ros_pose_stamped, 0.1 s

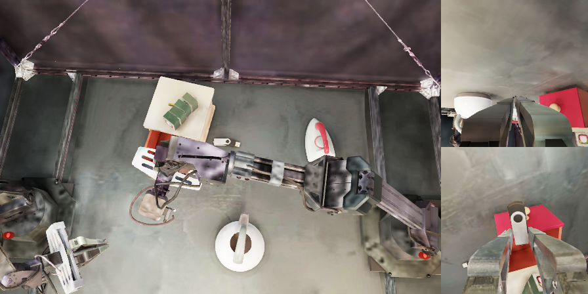R 85 119 147, 4 21 -98, 27 94 21, 18. L -69 260 80, 35 -62 -71, 87 49 0, 0. Camera -161 -22 1037, 34 2 -94, 5 -100 0
right_pose: {position: {x: 0.0851, y: 0.1189, z: 0.1474}, orientation: {x: 0.137, y: 0.985, z: 0.105, w: 0.004}}
right_gripper: {position: 0.0180}
left_pose: {position: {x: -0.0693, y: 0.2605, z: 0.0801}, orientation: {x: 0.466, y: 0.798, z: -0.194, w: 0.330}}
left_gripper: {position: 0.0000}

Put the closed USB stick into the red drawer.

right_pose: {position: {x: 0.1474, y: 0.1231, z: 0.1443}, orientation: {x: 0.109, y: 0.986, z: 0.129, w: 0.011}}
right_gripper: {position: 0.0049}
left_pose: {position: {x: -0.0692, y: 0.2605, z: 0.0802}, orientation: {x: 0.466, y: 0.798, z: -0.194, w: 0.330}}
